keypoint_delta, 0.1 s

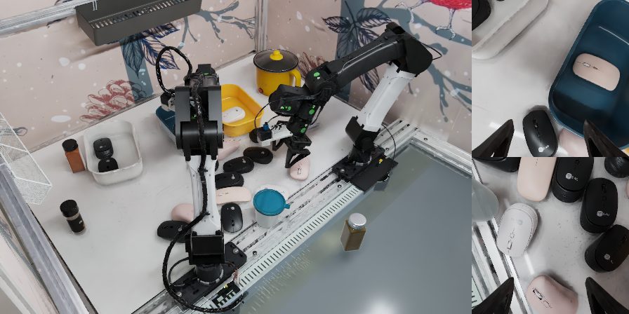R 131 764 829, -34 93 -14, -37 0 93, 79. L -154 741 914, -41 86 30, 46 -8 88, 76. Camera 859, 0 68 73, 100 1 0

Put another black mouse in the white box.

R520517449460490498486490516 L556530472468502485514504459
